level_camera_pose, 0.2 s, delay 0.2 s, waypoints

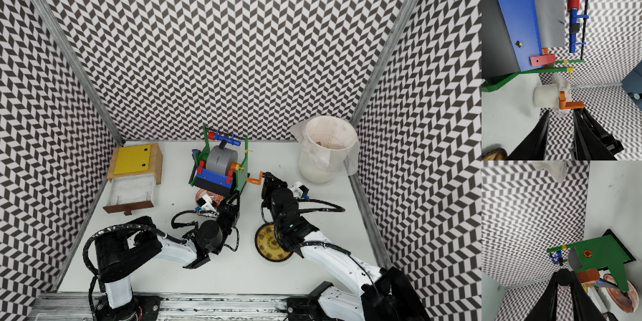R 85 654 459, -16 19 97, -10 97 -21, 17. L -23 708 419, 38 -6 92, 1 -100 -7, 34. Camera 887, -1 78 63, 100 1 0
R521663365484519597490597479017 L494677355538494592501400493034

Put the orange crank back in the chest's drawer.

R522666362476524594495597475001 L500676354540493591500400493034
